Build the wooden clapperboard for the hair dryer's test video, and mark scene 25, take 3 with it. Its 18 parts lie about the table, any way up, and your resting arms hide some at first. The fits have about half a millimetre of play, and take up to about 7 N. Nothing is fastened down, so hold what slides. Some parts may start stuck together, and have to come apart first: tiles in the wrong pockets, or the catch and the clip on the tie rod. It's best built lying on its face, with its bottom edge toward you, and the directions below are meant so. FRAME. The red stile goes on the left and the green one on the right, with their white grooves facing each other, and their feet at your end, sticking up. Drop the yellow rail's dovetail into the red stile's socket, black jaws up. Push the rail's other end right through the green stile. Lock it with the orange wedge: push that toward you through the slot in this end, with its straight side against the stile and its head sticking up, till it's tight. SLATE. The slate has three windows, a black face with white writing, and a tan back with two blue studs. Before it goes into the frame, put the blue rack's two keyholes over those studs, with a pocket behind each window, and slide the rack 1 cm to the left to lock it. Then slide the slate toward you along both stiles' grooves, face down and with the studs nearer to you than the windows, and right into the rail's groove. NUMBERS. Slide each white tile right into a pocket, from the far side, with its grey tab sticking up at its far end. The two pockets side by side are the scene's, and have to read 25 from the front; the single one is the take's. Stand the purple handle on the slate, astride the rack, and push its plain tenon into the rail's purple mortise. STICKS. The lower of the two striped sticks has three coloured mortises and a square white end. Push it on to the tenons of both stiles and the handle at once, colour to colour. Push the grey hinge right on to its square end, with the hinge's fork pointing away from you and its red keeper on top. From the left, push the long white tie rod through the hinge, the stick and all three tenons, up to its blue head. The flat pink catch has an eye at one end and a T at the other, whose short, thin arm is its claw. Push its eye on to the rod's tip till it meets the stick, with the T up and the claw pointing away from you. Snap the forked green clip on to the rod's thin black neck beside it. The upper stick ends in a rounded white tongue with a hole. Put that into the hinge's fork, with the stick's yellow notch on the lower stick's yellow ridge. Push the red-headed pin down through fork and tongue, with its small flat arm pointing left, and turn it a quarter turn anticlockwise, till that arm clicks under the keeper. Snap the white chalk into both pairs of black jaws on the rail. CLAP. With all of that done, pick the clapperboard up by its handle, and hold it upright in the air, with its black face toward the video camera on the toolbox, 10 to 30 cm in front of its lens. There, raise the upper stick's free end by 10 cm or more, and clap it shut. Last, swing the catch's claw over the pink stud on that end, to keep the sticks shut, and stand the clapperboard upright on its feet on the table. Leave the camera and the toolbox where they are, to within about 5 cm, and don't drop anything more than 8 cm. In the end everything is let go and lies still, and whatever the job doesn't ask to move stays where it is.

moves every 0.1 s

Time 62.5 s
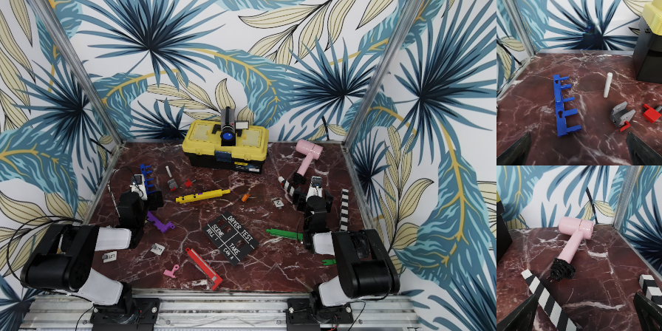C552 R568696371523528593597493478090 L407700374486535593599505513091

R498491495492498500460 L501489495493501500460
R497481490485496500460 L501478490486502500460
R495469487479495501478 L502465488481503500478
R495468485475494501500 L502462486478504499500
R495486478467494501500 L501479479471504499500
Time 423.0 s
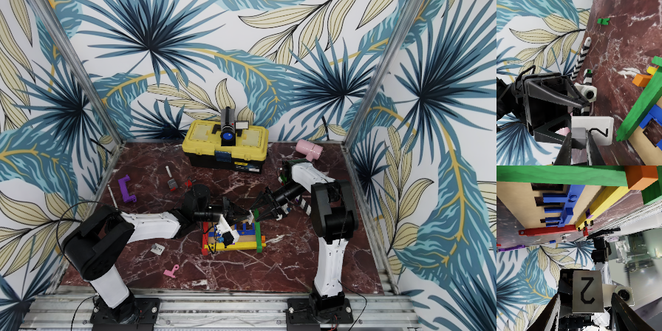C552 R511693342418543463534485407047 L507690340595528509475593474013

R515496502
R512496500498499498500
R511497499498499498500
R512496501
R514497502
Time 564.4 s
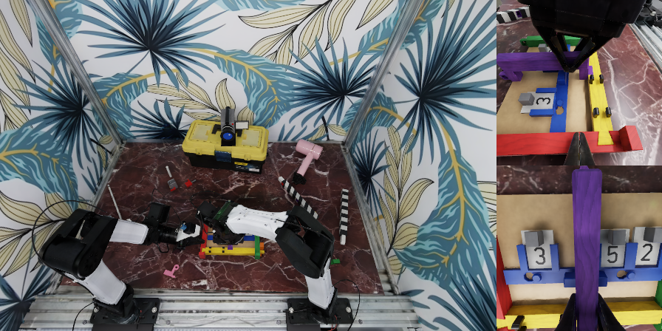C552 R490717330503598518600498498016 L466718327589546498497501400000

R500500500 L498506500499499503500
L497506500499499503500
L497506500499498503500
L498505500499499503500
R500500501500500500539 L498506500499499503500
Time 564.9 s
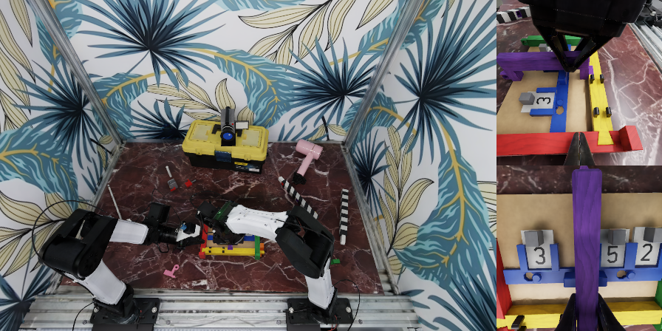C552 R490717329503599517600497498021 L466718327589546498497501400000

R500499501500500500539 L497506500498498503500
R498498503502500501527 L497506500499498503500
R494495508504500503500 L497506500499499503500
R493489508504500503500 L497506499499499503500
R493482507504500503500 L497506499498499503500
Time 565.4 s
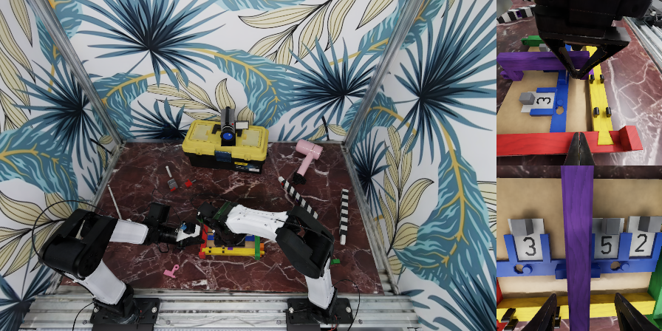C552 R492717327505599513600495499053 L466718327589546498497501400000

R493473505505500503500 L498502499499499503500
R494466503505500504500 L498497500499499503500
R508467509504499505500 L496494500499499503500
R522472517502497505500 L494491500499498503500
R524482518501497504500 L495491499
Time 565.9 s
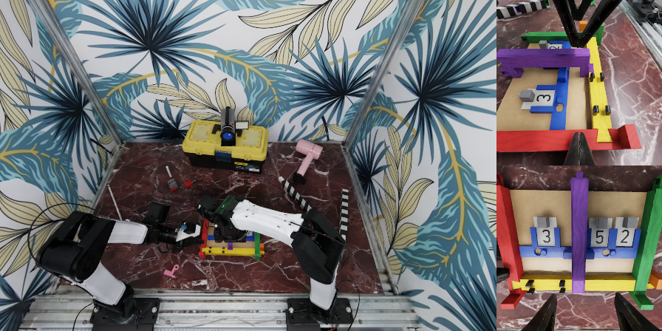C552 R493705328500599514600500501053 L465718326587550499498500400000

R532491521501495504500 L493489500
R534498520500492504500 L490487500
R537498522500490505500 L488485501
R522497521502492505500 L493484501501502497500
R522497521504490506500 L495475504504503494500
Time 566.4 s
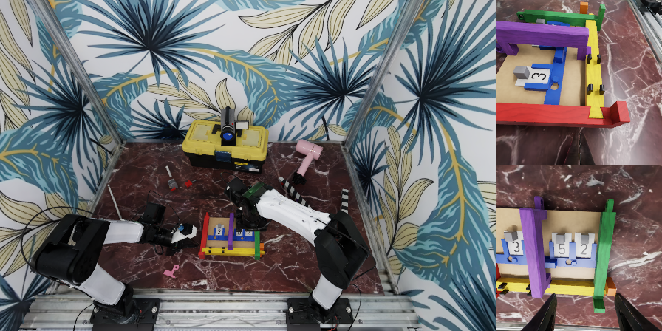C552 R508702333496599510600503505053 L460720324583556497501493400000

R525500520505489507500 L494469507506504492500
R534500523505489508500 L490466508507503491500
R524498523506492507500 L496469506507503491500
R521498523508490507500 L502472503506504490500
R523500523509488508500 L507474503506504490500
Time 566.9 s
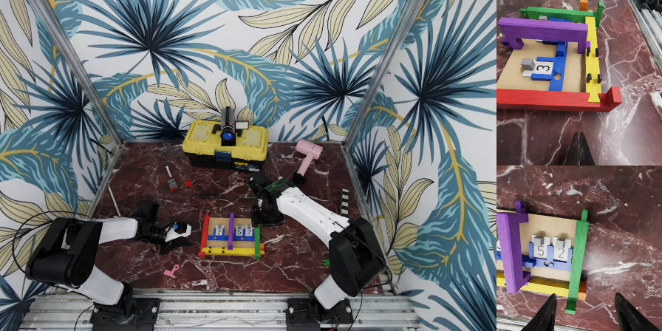C552 R520701337489599509599510513053 L455718325582557497501494400000

R533501525510488509500 L508474506506503489500
R524499523510491507500 L508474509507502489500
R521499524512488506500 L508473510507502489500
R522500525513487506500 L508475509506502490500
R533502528514487507500 L507481505504502491500
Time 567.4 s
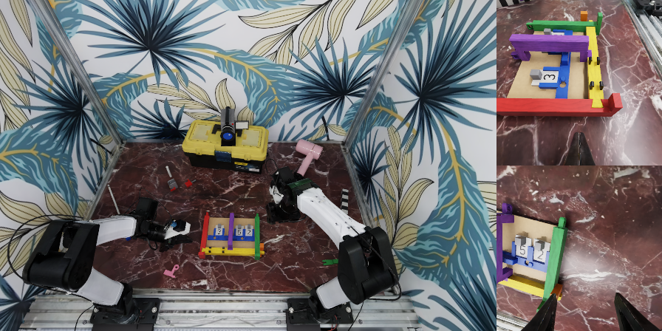C552 R533701342481597512596516522053 L456714327584554499499499400000

R526501525513490505500 L506488500501501493500
R523500525515488504500 L504494498500501495500
R524500527517487504500 L502497498499500497500
R534501530519487504500
R527501526517490503500
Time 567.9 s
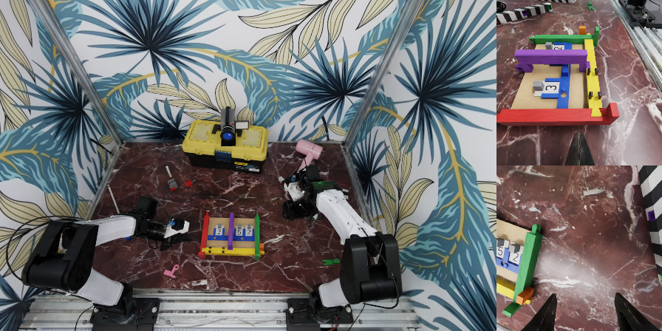C552 R546702347475595520593518531053 L457711327587549498498500400000

R524501526518488501500
R526501527519487500500 L499502499
R535502531521487500500 L499502499
R529502527518491499500 L499502499
R527505526518489498500
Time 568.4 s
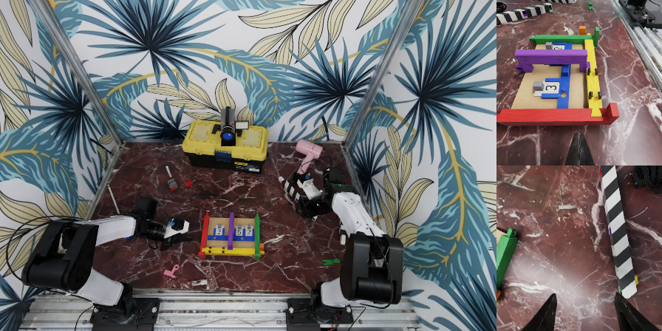C552 R558702353472590532590513542053 L457711326587549498498500400000

R528510526518488497500
R533512526518489497500
R530512524516492497500
R516514524514492497500
R508516524512493498500
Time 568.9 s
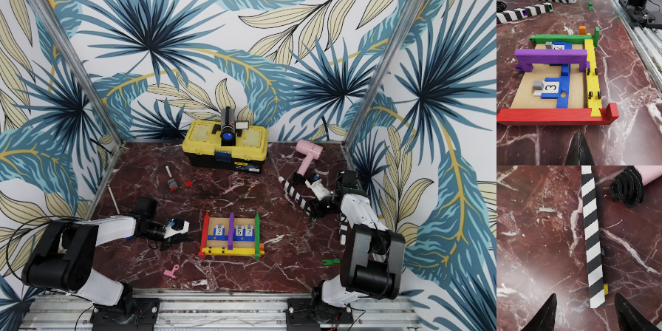C552 R567706358470586541586505551053 L457711326587549498498499400000

R504518523510495498500
R505516520508497499500
R503513518507498499500
R502511516507498499500
R501511515506499499500
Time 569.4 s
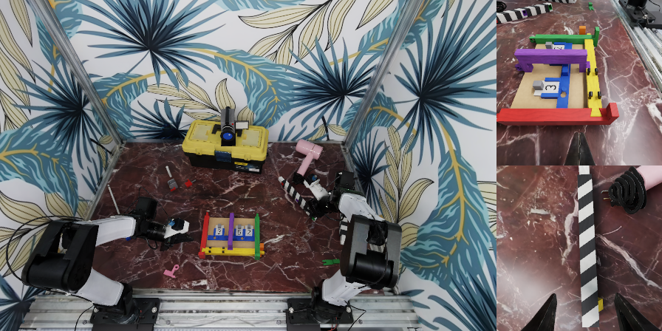C552 R568710362470585543585503553053 L457711326587549498498499400000

R499512514506499499500
R498513513505499500500
R499514513504500500500
R501511512504500500500
R501508510504500500500
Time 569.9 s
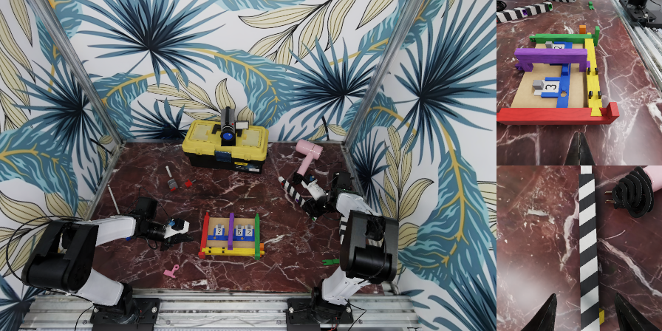C552 R567713364469585543584503555053 L457711326587549498499499400000

R502506509505501500500
R502505509505501500500
R502505508504501500500
R502505508504501500500
R501505507503501500500
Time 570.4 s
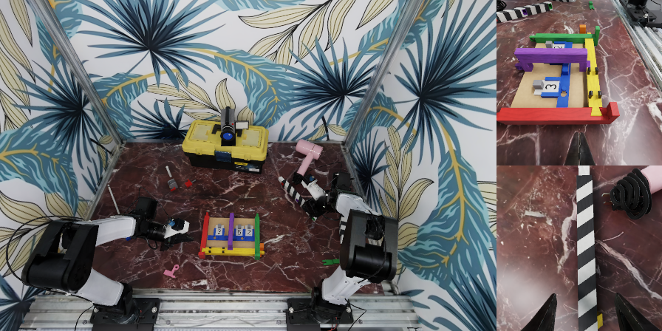C552 R567714364470584544584501555053 L457711326587550498499499400000

R501503506
R501500505
R501498504
R500499502
hold
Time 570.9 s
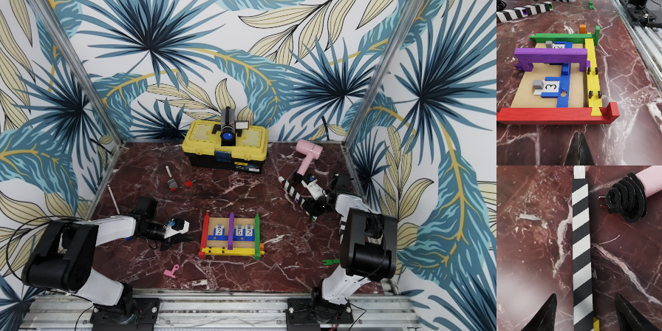C552 R567714366470583547584500554053 L457711326587550498499499400000

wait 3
R497506502
R496511505
R495514507
R497509505
R499506506
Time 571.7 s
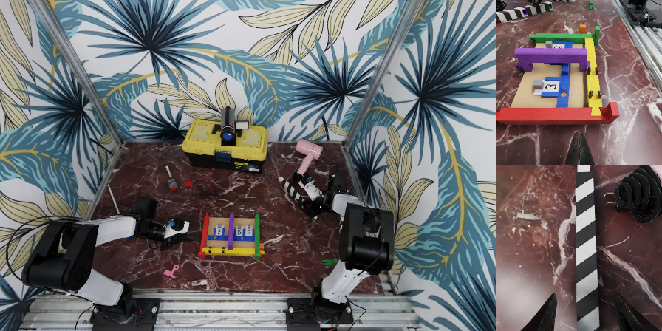C552 R565718367469584545584502555053 L457711326587550498499499400000

R499504506
R499507507
R499508506
R499508506
R500506505
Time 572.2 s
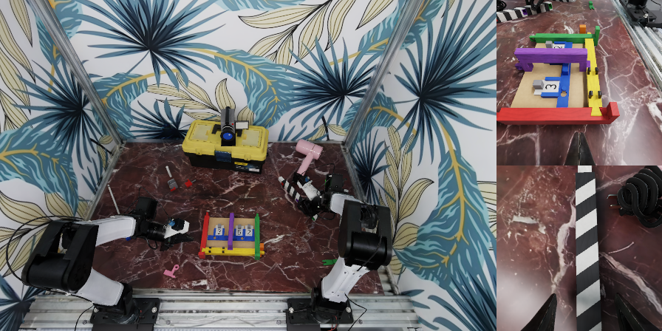C552 R564721369468583546584502555053 L457711326587550498499499400000

R501504504
R503502503
R504502502
R503502501
R503502501501501498460
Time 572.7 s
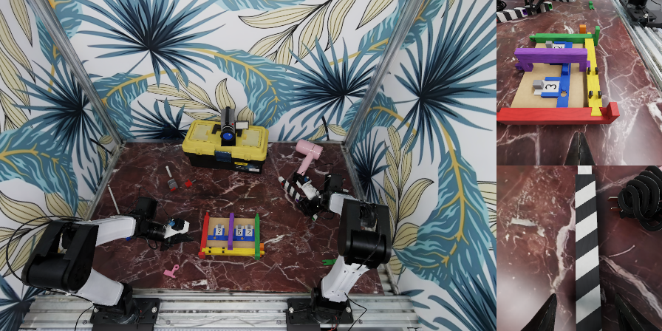C552 R564721370468583546584501555044 L457711326587550498499499400000

R503502501501501498460
R503501500500500499475
R502501500500500499489
R502501500500500499489
R502501500500500499489
R502501500
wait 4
R501486499 L504499499495499506500
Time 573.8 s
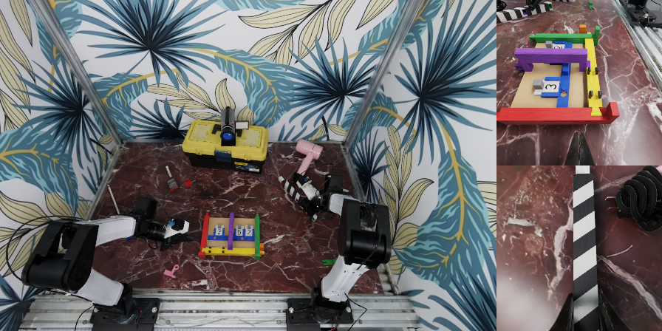C552 R564721370469583547584500554021 L457712326587550498499499400000

R501471499 L508499499490497512500
R501457499 L511498500488496516500
R501444500 L511496503488494517500
R499439502503500500490 L507498504489493516500
R498438501503499501490 L506499503489492516500
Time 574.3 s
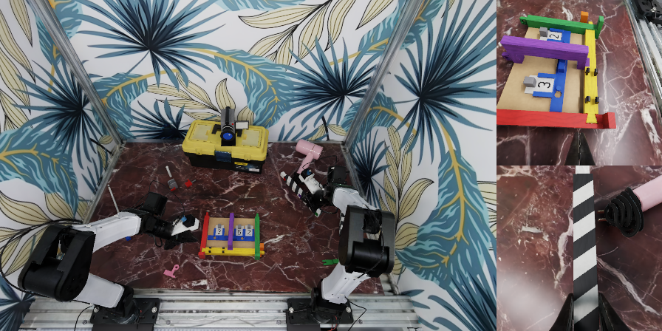C552 R565710370471584545584500553021 L461711325577563494503486401000

R497440499 L506499502490492516500
R496440497 L507498502491492516500
R496453497502499502490 L505497504494493512500
R495451495502498502490 L505497504495492512500
R494449495502498502490 L506497504496491513500
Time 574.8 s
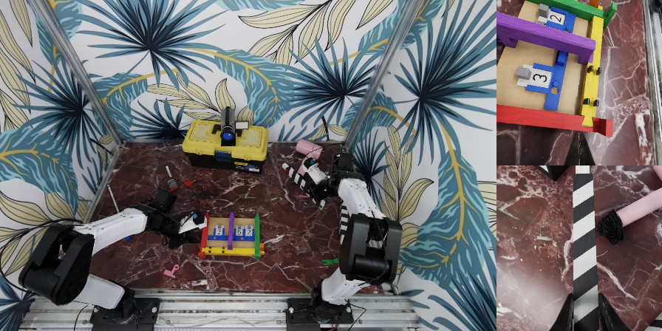C552 R565696370471585544585501553021 L463712324566575491513477404000

R494439497503497501490 L510496504496491514500
R494447498505498501490 L507495506498492510500
R490448495504496501490 L507495507499491511500
R486448493503494502490 L507496506499489512500
R482441495503493502490 L511494506499489514500
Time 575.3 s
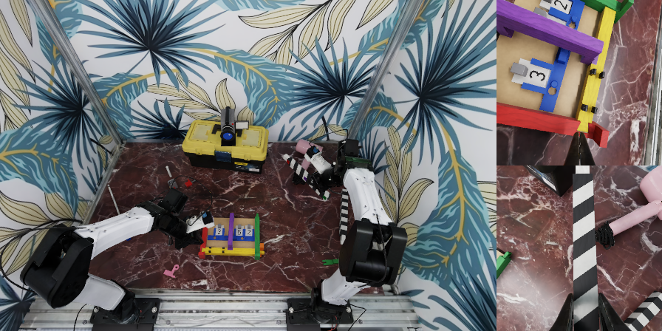C552 R564680371471585544584500555021 L466711324555583492524475406000

R484452496503494502490 L509494507500491510500
R474464494501489502490 L508495507501488511500
R465472493499485502490 L509497505501486513500
R460472495499483502490 L511497505502486513500
R456472497501480502490 L514495507504484513500
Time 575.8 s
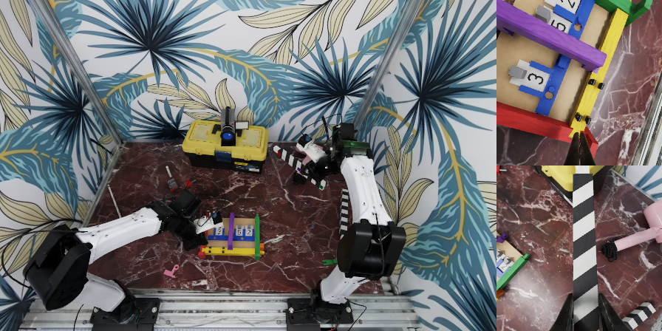C552 R555668372466585541575498566021 L470710323543590497537479409000

R453476496500479503490 L513496509505481514500
R458481495500481503490 L511498508505483512500
R455484495500480504490 L512498508507481511500
R453485494500479504490 L511498508509480511500
R456485496501480505490 L512497509509481509500
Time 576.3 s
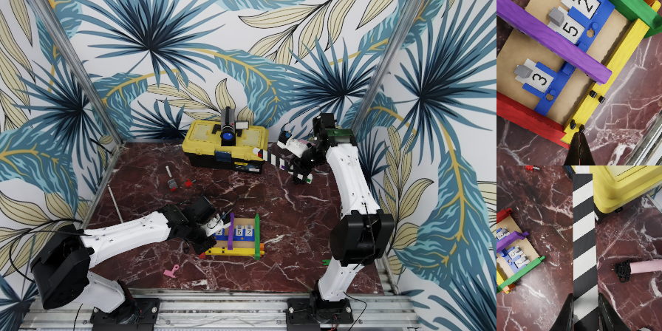C552 R541665374460586531558498581021 L475709321530595509554491416000

R453487496501479505490 L514496509510480507500
R452489494501479505490 L513496510512479505500
R454489494501480506490 L513496510512480504500
R452491493501480506490 L515495510513481502500
R452493493501480506490 L517493512514480500500
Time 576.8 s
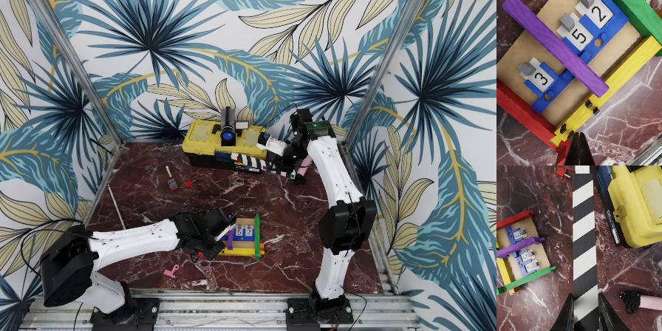C552 R525666375454586520538499592021 L479709320520596522569502427000

R452493493501481506490 L517492512515481499500
R450497492501480506490 L519491511515481497500
R451499491500481506490 L519491512516481495500
R450501491500480506490 L520491512517481494500
R455509491500482507490 L520491511517481493500
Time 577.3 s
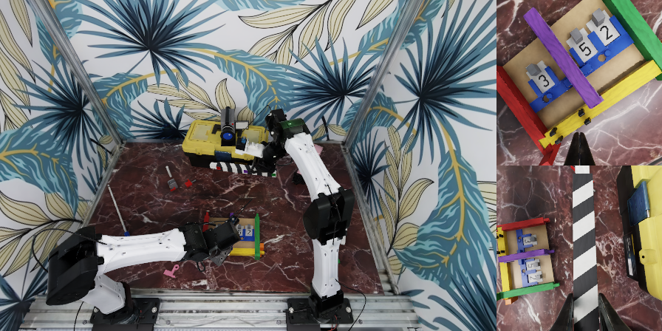C552 R508671375450586509517499599021 L483709319515592537580510442000

R461517490500485507490 L520490511517481492500
R467522491500487507490 L520489511517481491500
R473527494501490507490 L520488511517482490500
R477529498502492507490 L520488510517482489500
R480533499502493507490 L520488509517483488500
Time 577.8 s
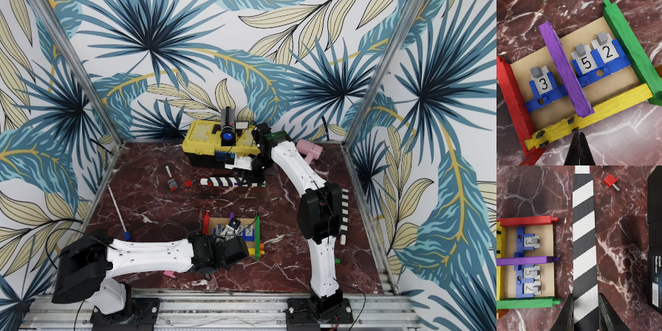C552 R500687372450587500505503600021 L487708319513585552590512458000

R483515501503495508490 L516489510514487490500
R484515502504496508490 L516488509514487489500
R485519502503496508490 L516488509515487489500
R486529499502496507490 L518490506516486488500
R486517499502496507490 L516491506513489490500
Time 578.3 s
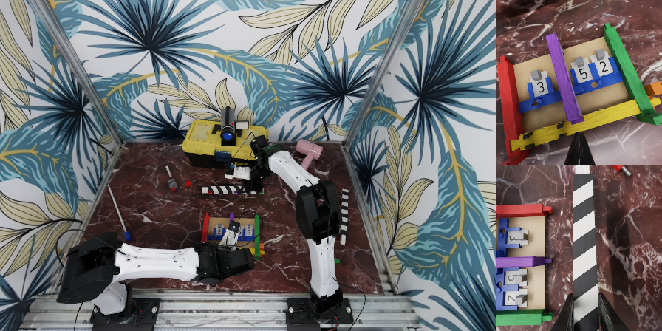C552 R500701372450587500504502600021 L491707318514577562595507470000

R486519500502497508490 L514495507512489490500
R486523501502497508490 L513498508512490490500
R487528499501497507490 L514502506512491491500
R487521499501497507490 L511503505510493493500
R487515495501497507490 L507507505509494495500
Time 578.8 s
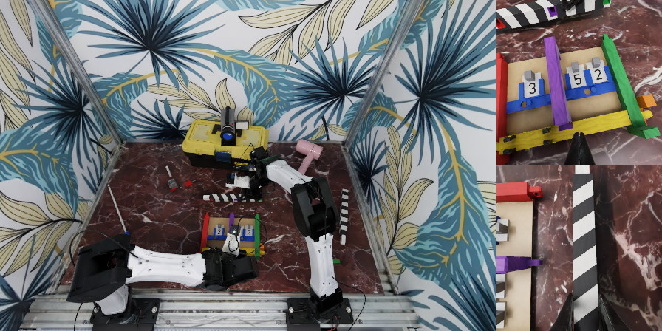C552 R500714372449586501503501600022 L495709319514572568598501479000

R487508491502497507490 L504510505507495496500
R487506488502497507490 L502513504506497498500
R486501488501497507490 L502512504506498499500
R487494491502498507490 L503506504506498498500
R489492489501498505490 L503502504506498498500
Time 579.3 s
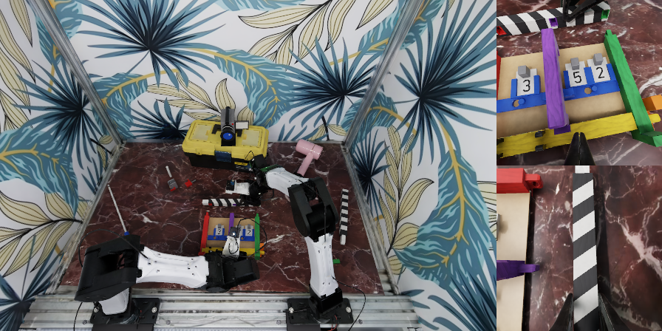C552 R498721370446584502502499600022 L495713319514571569598499480000

R491492486500499503490 L503499504506498499500
R492493484 L502499503506498500500
R493494483 L501500503505498500500
R495495482 L501499503505498500500
R496495484 L501499503504499500500
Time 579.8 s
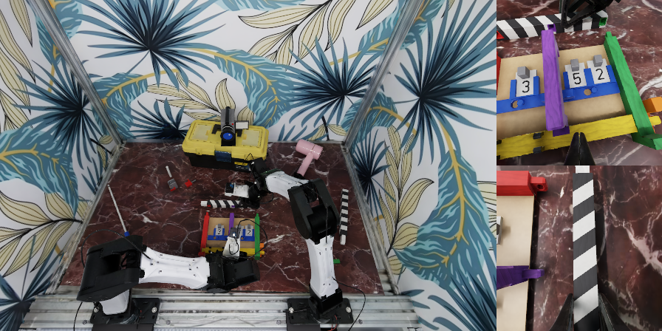C552 R497721369444583504502496600022 L495714319514569571598500481000

R497495485497498501490 L501498502504499500500
R497494486497499501490 L501498502
R497494486496499501490
R497495486496499501490
R497495486496499501490
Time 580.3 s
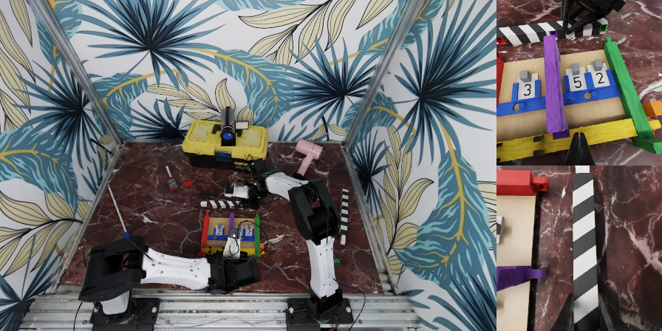C552 R497721368444583505502496600022 L495713320513566574598500482000

R497495487496499501490
R497495490497499501490
R498495495
R499495499
R499495502
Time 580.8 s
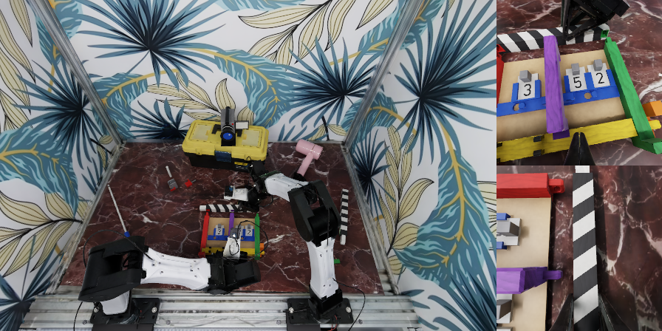C552 R496721364445583500501501600021 L495713320513566574598500482000

R499495503
R498495505
R498495505
R498495505
R498495505
R498496505
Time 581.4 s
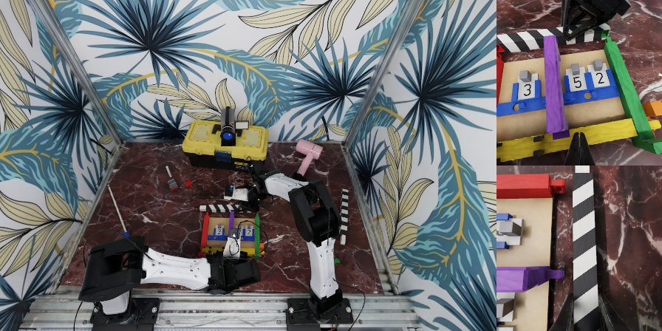C552 R496721364445583500501501600021 L495713320513566574598500482000

R499497504
R499498503
R499498503
R499498503
R499498503
R499498503
R499498502
R499498502
R500498502
R500498502
R500499502
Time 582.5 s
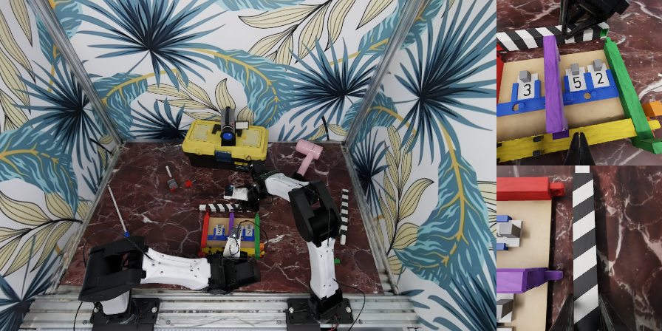C552 R496720364444583501501500600022 L495713320513566574598500482000

hold
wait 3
L500506499
L500510498500501500500
L500513498
L500513498
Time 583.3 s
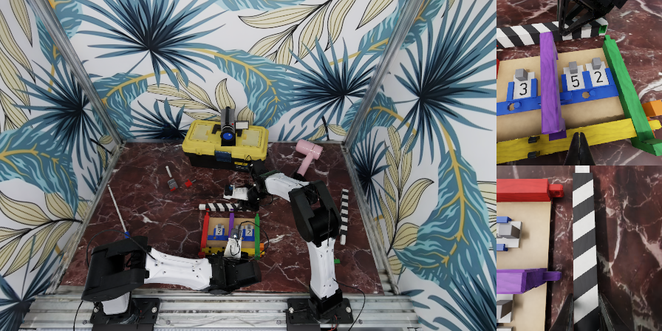C552 R496720365444583501501499600022 L496715320514567573598500482000

L498514498
L497514498
L496514498
L496514498
L496513498
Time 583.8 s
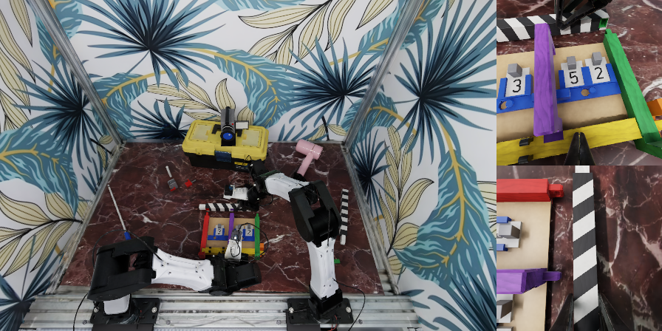C552 R496720365444583501501499600022 L496718320514567573598499482000

L496510498
L496507498
L495508498
L495508498
L494507498
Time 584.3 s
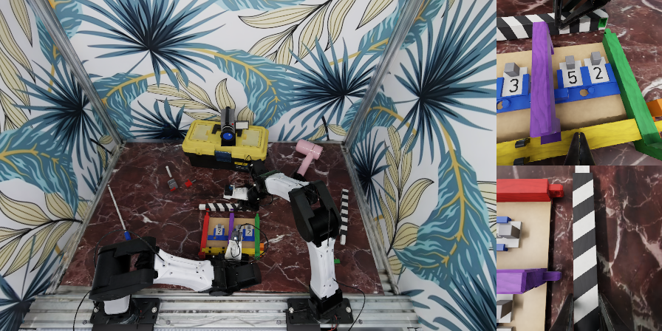C552 R496720365444583501501499600022 L497718320515566574598498482000

L494507498
L495507498
L495507498498501503500
L495507497498501503500
L495507497498501503500
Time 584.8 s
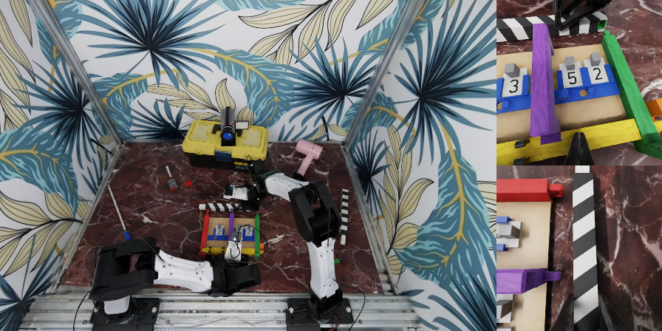C552 R496720365444583501501499600022 L497718320516564575598497482000

L495507497498501503500
L496506498498501503500
L496506497498501503500
L496506497498501503500
L496506497498501502500
L496505498498501502500
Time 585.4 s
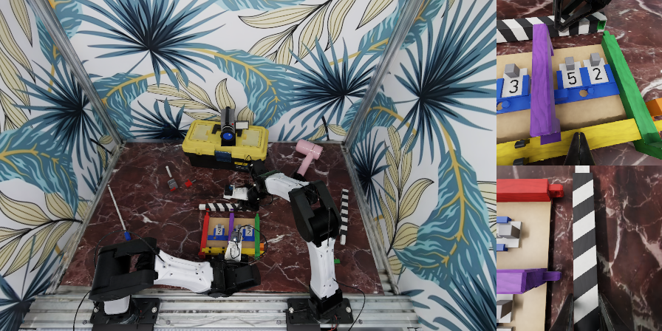C552 R496720365444583501501499600022 L497718320516564575598498481000

L496505497498501502500
L496505497497501503500
L497505497497501502500
L497505497497501502500
L497505497497501502500
R500501497 L497505497497501502500
R501501494500501499490 L497505497497501502500
R501502494 L497505497497501502500
R502502491 L497505497497501502500
R502502489501502499490 L497505497497501502500
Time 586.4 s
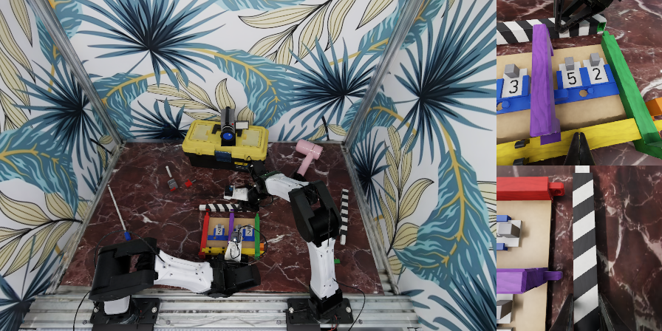C552 R496721364444583501501499600022 L497718320516564575598498481000

R502501489 L497505497497501502500
R501500492 L497505497497501502500
R499499496 L497505497497501502500
R500501497 L496505497497501502500
R500501496 L497505497497501502500
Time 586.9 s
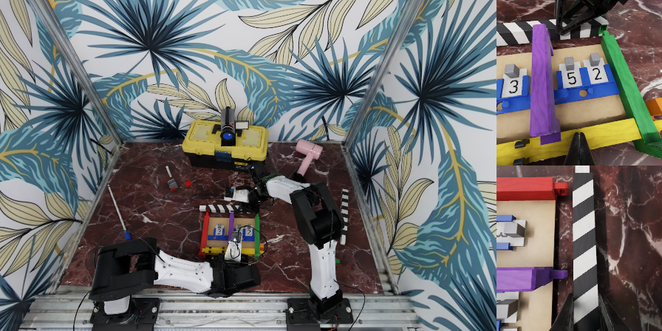C552 R496720363443582502502499600022 L497718320516564575598498481000

R501501495 L497505497497500502500
R501501496 L497505497497500502500
R501501498 L497505497497500502500
L497505497497501502500
L497505497497501502500
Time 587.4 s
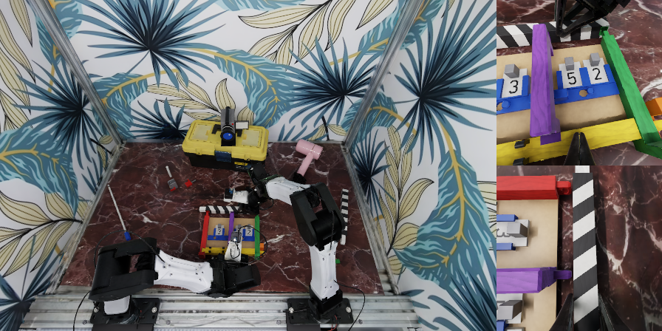C552 R496721362444583503503498600022 L497718320516564575598498481000

L497505497497500502500
L496505497497500502500
L497505497497500502500
L497505497497500502500
L497505497497500502500
L496505497497501502500
L497505497497501502500
L497505497497500502500
L496505497497500502500
L497505497497500502500
L497505497497500502500
L497505497497500502500
L497505497497501502500
L496505497497501502500
L497505497497500502500
L497505497497500502500
L497505497497500502500
L497505497497500502500
L497505497497500502500
R499501500 L497505497497501502500
L496505497497501502500
L497505497497500502500
L496505497497500502500
L496505497497500502500
L497505497497500502500
L497505497497500502500
L497505497497500502500
L497505497497501502500
L496505497497501502500
L496505497497500502500
L497505497497500502500
L497505497497500502500
L496505497497500502500
L497505497497500502500
R500501498 L497505497497500502500
R500501496 L497505497497500502500
R500501494499500499490 L496505497498500502500
R500500494 L497505497498501502500
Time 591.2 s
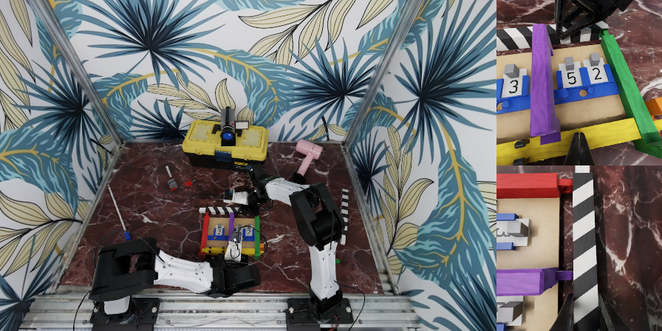C552 R496721361445583503502498600022 L497718320516564575598498481000

R501499494 L496505497497501502500
R501499492 L496505497497500502500
R502499493 L496505497497500502500
R501499493 L496505497497500502500
R501499494 L497505497497500502500
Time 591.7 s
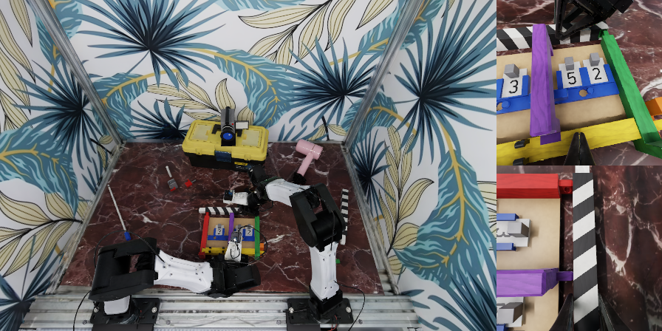C552 R496721361444583504502497600022 L497718320516564575598498481000

R501499493 L497505497497500502500
R501499493 L496505497497500502500
R501500493497501499490 L497505497497500502500
R501499494 L496505497497500502500
R501499494 L496505497498500502500
R500499494 L497505497498500502500
